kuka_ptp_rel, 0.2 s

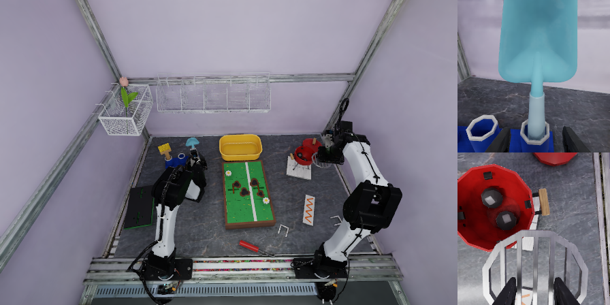R joints -12 103 96 -60 -2 -5, 418 -389 172, 39 -5 -92, -13 -99 0, 31. L joints -18 127 51 76 -32 1, 514 238 94, 97 26 -2, 26 -97 -2, 47. Camera -118 54 877, 64 0 -77, -1 -100 -1

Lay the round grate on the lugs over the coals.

R: PTP_REL {A1 2.04, A2 3.82, A3 5.44, A4 -0.05, A5 -0.34, A6 -1.06}
R: GRIP(24.9)
L: GRIP(48.6)
